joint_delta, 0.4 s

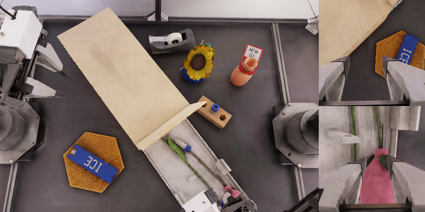R joints 43 23 7 -18 89 94, -192 -182 89, 51 -12 -85, 57 -69 44, 25. L joints 18 -35 22 -14 74 23, 36 188 325, -9 -54 -84, -99 10 4, 37. Camera -148 -5 773, 30 0 -95, 1 -100 1

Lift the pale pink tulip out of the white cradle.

R473515496494483492499 L308407519658514255501
